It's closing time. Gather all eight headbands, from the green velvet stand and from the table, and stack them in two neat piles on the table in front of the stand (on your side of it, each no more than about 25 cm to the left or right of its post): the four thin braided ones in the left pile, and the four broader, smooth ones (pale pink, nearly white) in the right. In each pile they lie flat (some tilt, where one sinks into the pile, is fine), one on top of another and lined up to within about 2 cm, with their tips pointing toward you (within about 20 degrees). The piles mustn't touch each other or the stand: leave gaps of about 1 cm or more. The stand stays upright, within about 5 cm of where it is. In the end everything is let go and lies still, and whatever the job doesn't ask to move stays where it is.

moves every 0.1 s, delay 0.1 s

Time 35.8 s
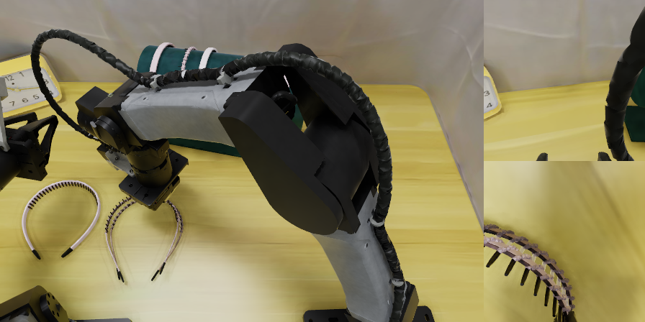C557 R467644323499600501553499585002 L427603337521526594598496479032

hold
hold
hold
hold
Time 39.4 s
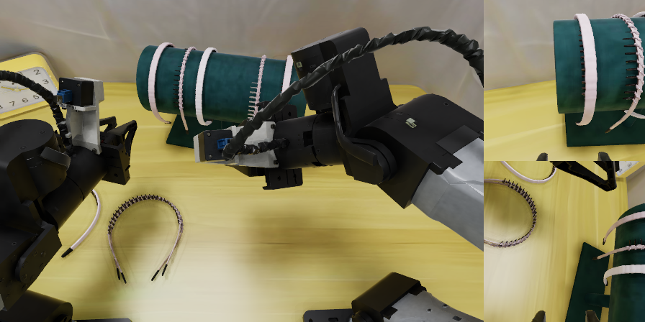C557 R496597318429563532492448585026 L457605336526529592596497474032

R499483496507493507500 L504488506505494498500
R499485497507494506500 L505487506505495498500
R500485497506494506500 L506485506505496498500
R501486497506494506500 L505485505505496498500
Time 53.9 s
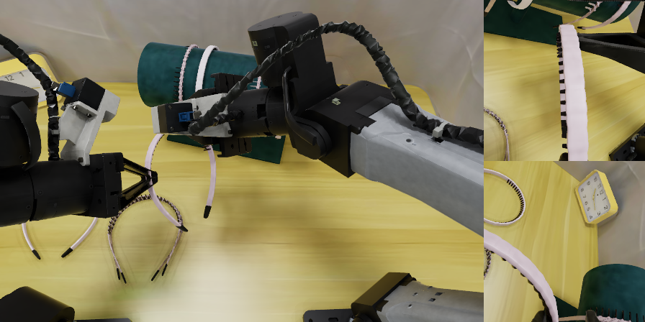C557 R479594329416546530492437577026 L473597306562562548578446469007

R502504497
R501504498
R501503498
R500503499
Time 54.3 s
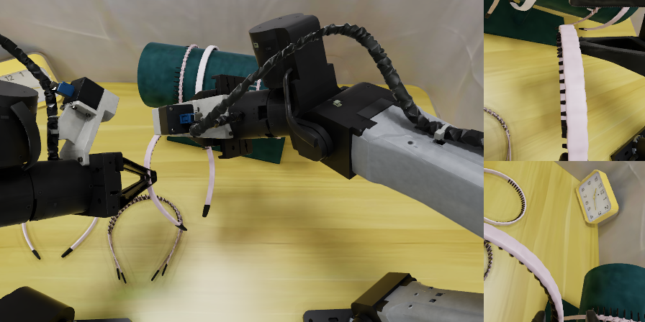C557 R479594329416546530492437577026 L473597307561562548579446469007

R500502499
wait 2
R497501501
R495503502
R495503502
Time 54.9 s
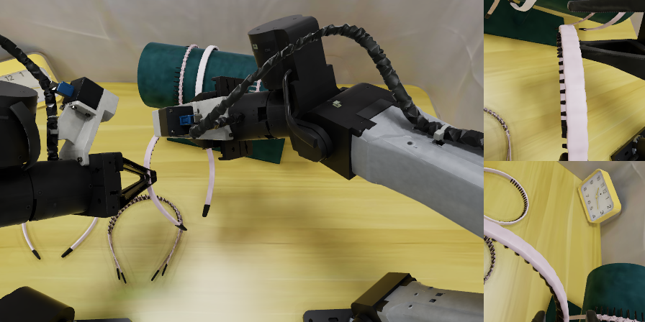C557 R479594328417547529492437578026 L473597307561562549579446469007

R497502504
R498502505
R498502505
R498502505
R498502505
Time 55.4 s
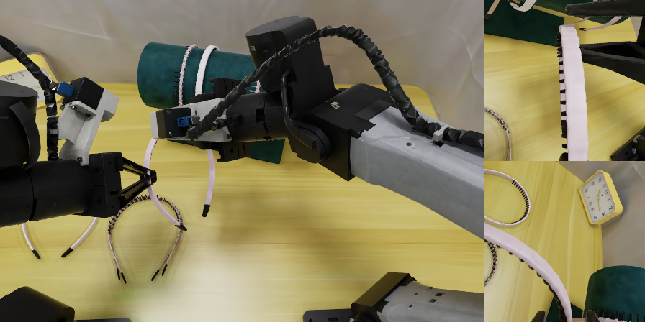C557 R478595328417547529491438578026 L473597307561562549579446469007

R498501504
R499499503
R499498502
hold
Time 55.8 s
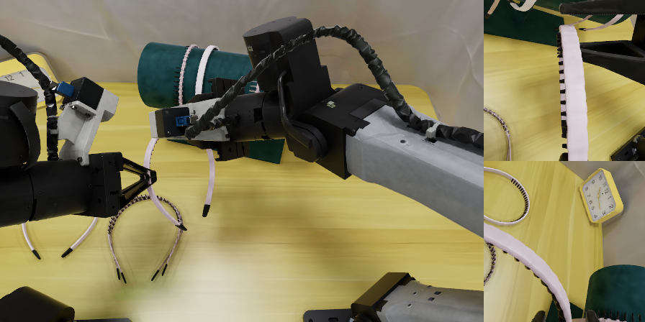C557 R478595329417547529492438578026 L473597307561562549579446469007

hold
hold
R500500500499500500495
R500500500500500500495
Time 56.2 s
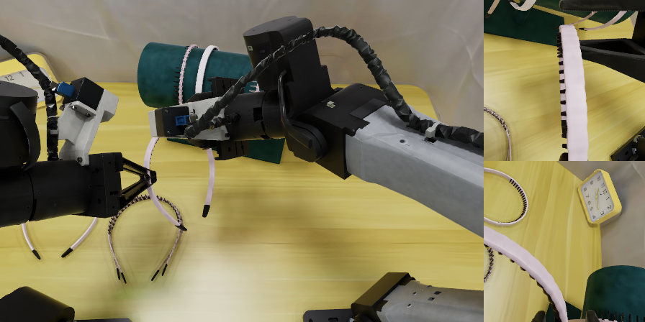C557 R478595329417547529492437578025 L473597307561562548579446469007

R500500500500500500490
R500499500500500500490
R500500500500500500491
R500499500500500500493
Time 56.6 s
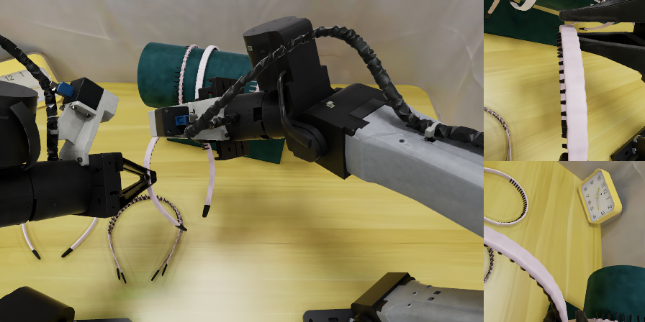C557 R478595329417547529492438578014 L473597307561562548579446469007

R500500500500500499495
R500500501500500499495
R501500501500500499495 L501502499
L501502499
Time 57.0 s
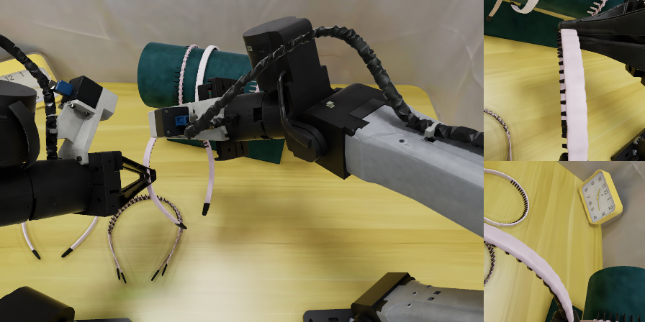C557 R478595329417547529492438578005 L473596307561562549579446469007

hold
hold
R500499500500500500505
L500501499500501500526
L500501499500501500526
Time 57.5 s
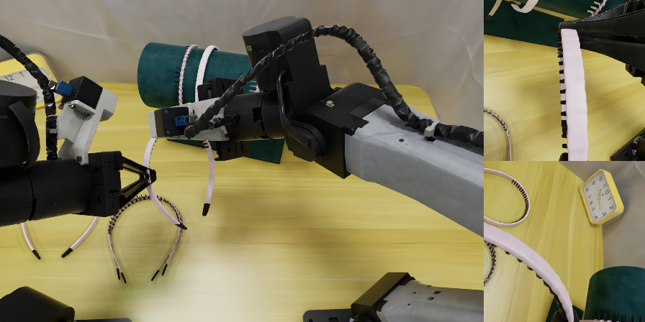C557 R478596328417547528491438578004 L473596307561562549579446470011

L490492494501500501516
R499497500 L480482488
R499497500 L475477486503499502500
R506505497496503495500 L479483498508498506500
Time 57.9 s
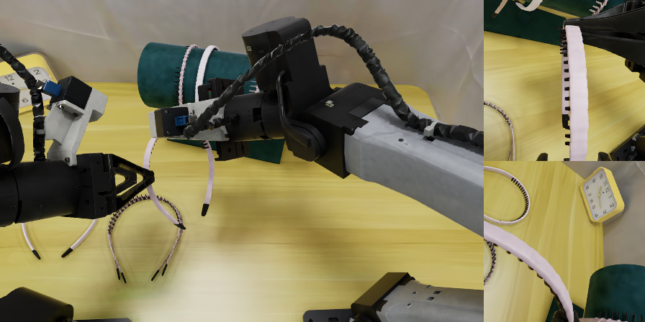C557 R478596329417548529491438578005 L469593306560562550579446471032

R513514494492507489500 L484497509510499510500
R519521492489510485500 L487508525513496513500
R522524490486512483500 L484512539517492516500
R518519491489510487500 L487510536515492513500
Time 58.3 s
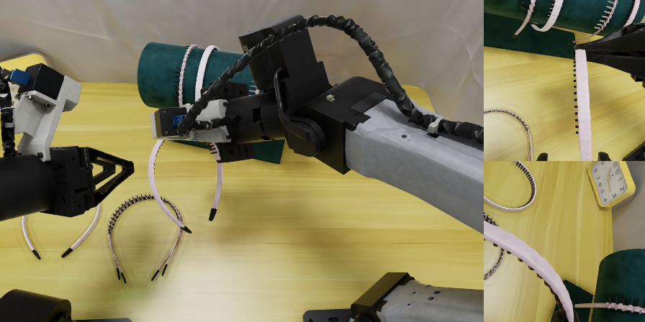C557 R481599328424557530490444582005 L464591307555561557583454468032

R520518490489511487500 L486506542518491514500
R521520490488512485500 L485503548521489514500
R518515491490510488500 L487502541518491512500
R519516491490510487500 L486502544519489513500
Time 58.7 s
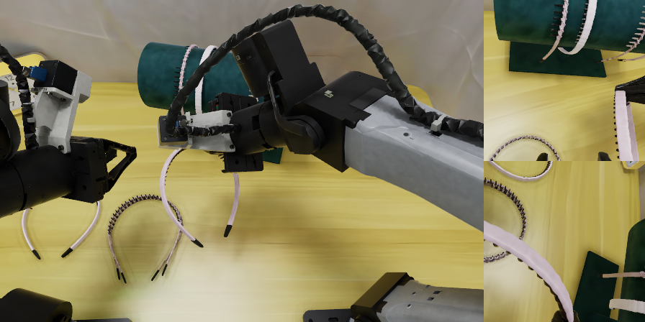C557 R486605326436570530492454589005 L462596317545559567589469468032

R521521490488511485500 L484499548522488513500
R517519491490509488500 L487498540519490511500
R518521491488510486500 L485499543520489512500
R521522490487512485500 L485495547523489513500
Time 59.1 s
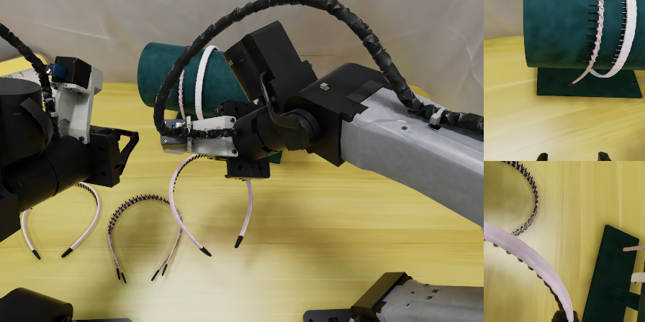C557 R490609324447580529495463593005 L460600327534554577594483471032

R517518491489510487500 L487494539520490511500
R520520489489511486500 L489492527515492507500
R522523488487512484500 L492484516512495504500
R525525487486513482500 L494483510511496502500
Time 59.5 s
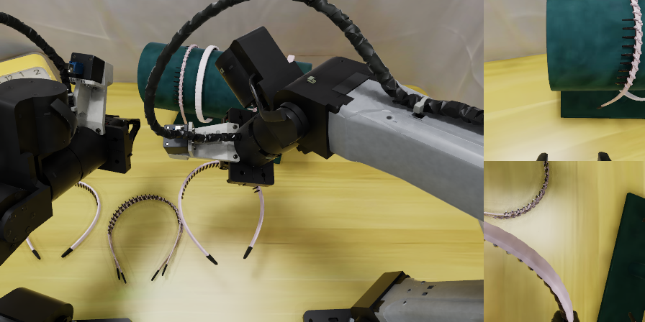C557 R494614323458587525499472596005 L458604336524550583597494475032

R527527486485514480500 L494489507507496501500
R522520487489510485500 L494492505505496501500
R521517488489510486500 L496496503503497501500
R519515488490510487500 L497499501
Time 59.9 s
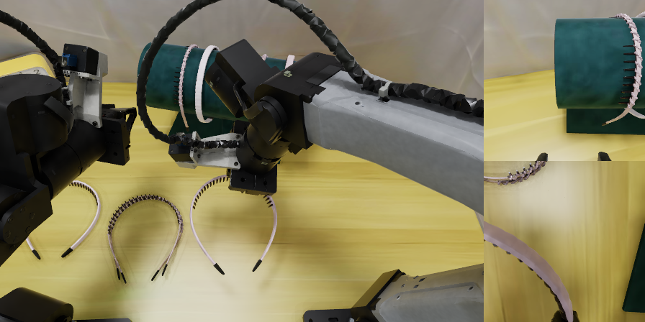C557 R500621320477596517507484599005 L457600338522543588597497477032

R518516489490509487500
R515513490492507490500
R514511489493506491500
R513508490493505492500
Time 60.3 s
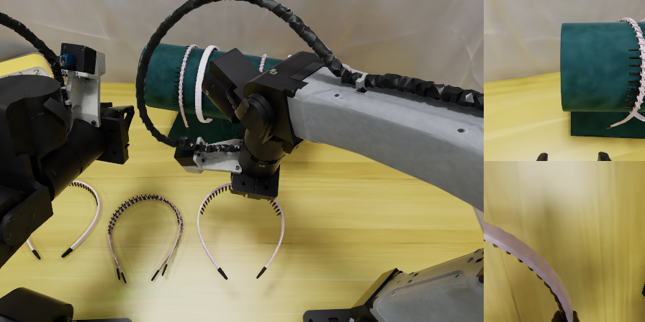C557 R504625319487599511513491599004 L456599339520542589598498479032

R513509491493505492500
R513509491493505491500
R513510490493505491500
R513509491493505491500
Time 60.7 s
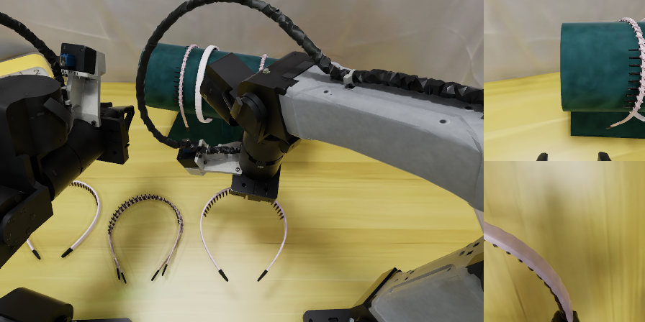C557 R506627318493599507517494598005 L456599339520542589598498479032

R512507491494504493500
R510505492495503494500
R509503492496502496500
R508502493497502496500
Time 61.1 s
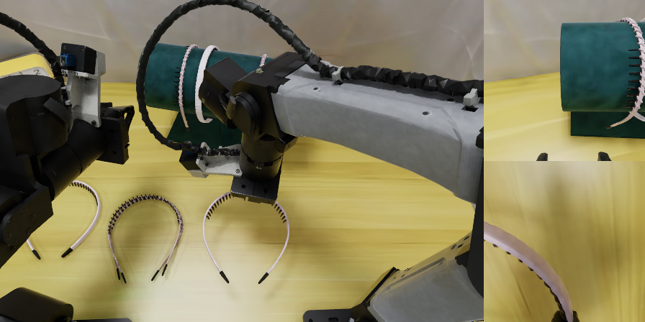C557 R507629318497600505519496598005 L456599339520542589598498479032

R507502493497501497500
R507502493497501497500
R506502494497501497500
R505502495498501498500
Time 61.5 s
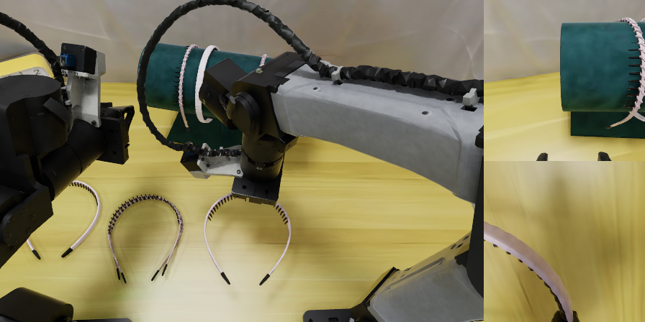C557 R508629317498600504520497598005 L456600339520542589598498479032

R503502496
R502502498
R501502499
R501502499
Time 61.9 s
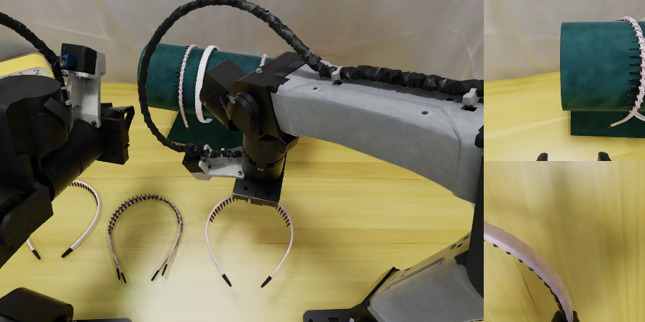C557 R508629316500600502521498598004 L456600338520542588598498479032

R501502499
R501502499
R501502499
R501502499
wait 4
R499513500500498500500
R498524500501497499500
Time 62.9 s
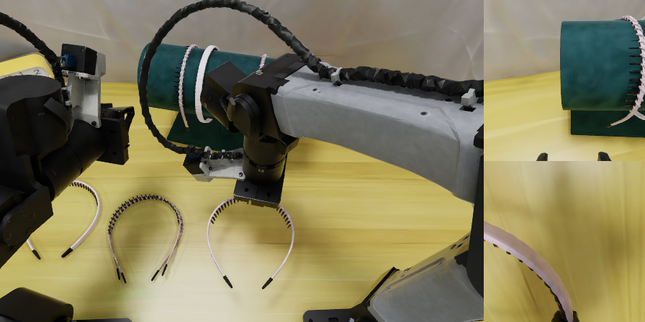C557 R509629316500600502521498598004 L456600338520542588598498479032

R498523500
R496522503502497500500
R493518506503497502500
R493518505503497502500
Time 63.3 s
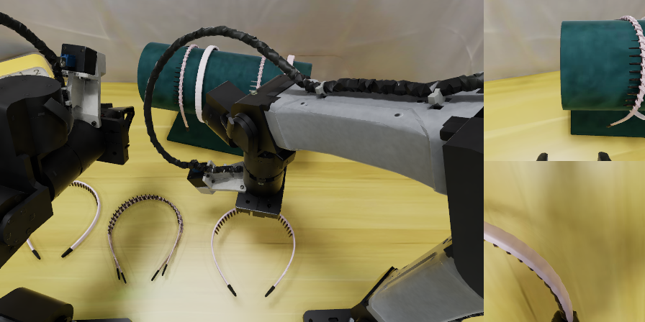C557 R510637315503600500520499598004 L456600338520542588598498479032

R494517504502497502500
R494513504503497502500
R494511504503498502500
R494508504502498502500
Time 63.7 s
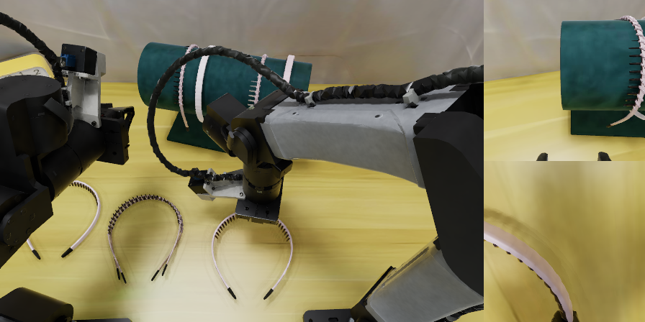C557 R510642315502600501520499598004 L456600338520542588598498479032

R495507504
R495507503
R496509502
R497509501
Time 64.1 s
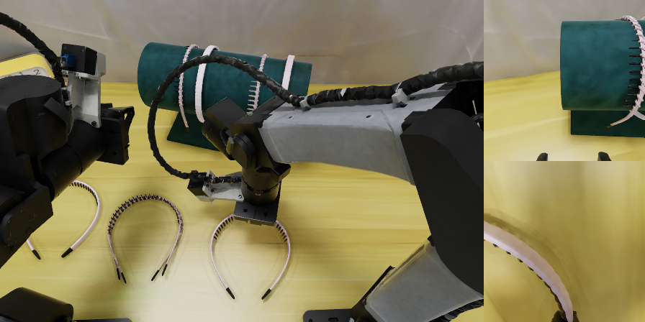C557 R509644315502600502519498598004 L456600338520542588598498479032

R497506502
R496503502
R496501502
R496500502
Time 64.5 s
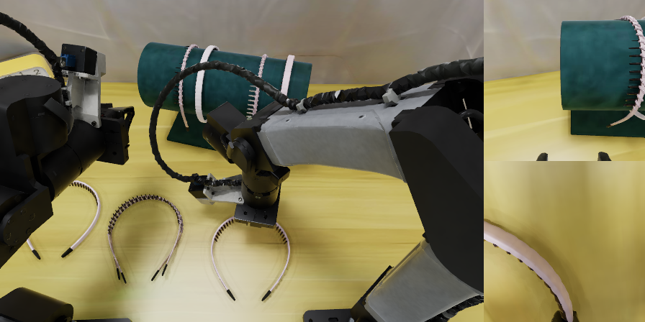C557 R509646315502600502519498598004 L456600338520542588598498479032

R496500502
R496500502
R497501502
R497500501
R498500501
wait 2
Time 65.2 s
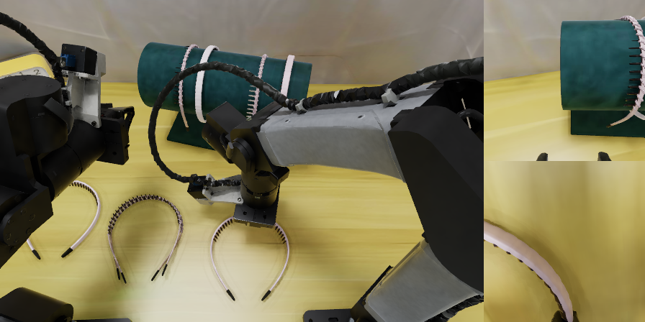C557 R509647315501600502518498598004 L456600338520542588598498479032

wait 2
R500500500500500499522
R500499501500500500522 L500499501
R500484501501500500514
R500468500501500501500 L500500501
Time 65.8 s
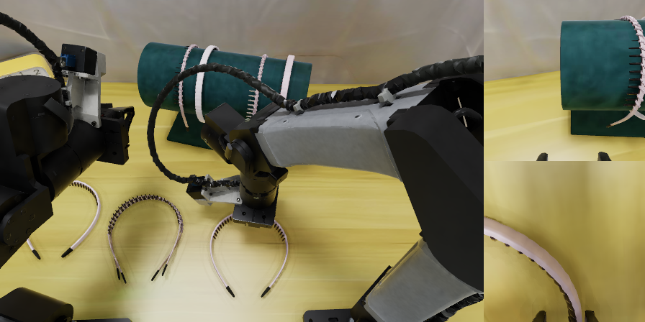C557 R508647315501600502518498598025 L456600338520542588598498479032

R500463501
R498456501505497507500
R498456499507494511500
R498457496509491515500
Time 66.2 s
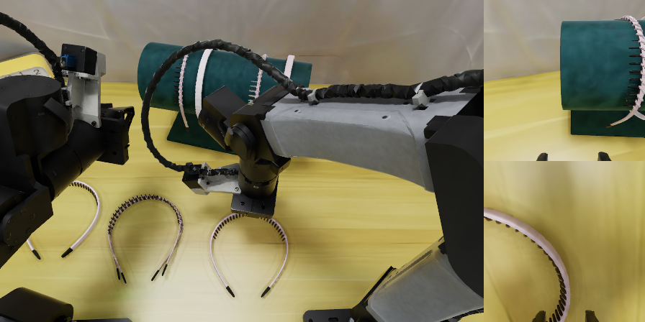C557 R507640317499600505517495598025 L456600338520542588598498479032

R495458496510489518500
R494462496510489519500
R494466496510488519500
R492466497511488519500
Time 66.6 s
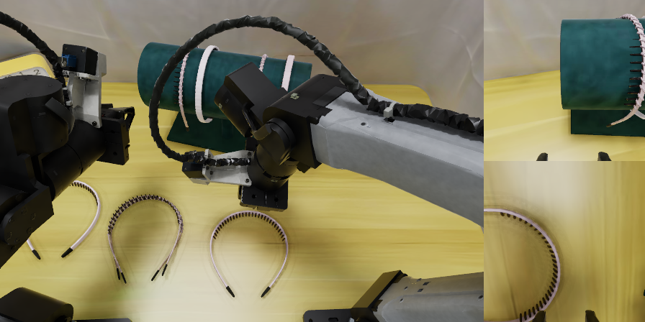C557 R505625317480596517508484598025 L456600338520543588598498479032

R490465498512488521500
R488463500513487522500
R488462500513487523500
R486461501513486523500
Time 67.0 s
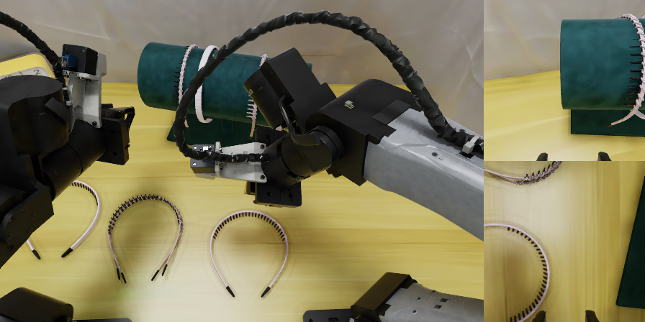C557 R504615316461588526501473596025 L456600338520543588598498479032

R485460500514486523500
R485462499513486522500 L514498499
R486465499512487521500 L525497498
R488469499511489519500 L530497498
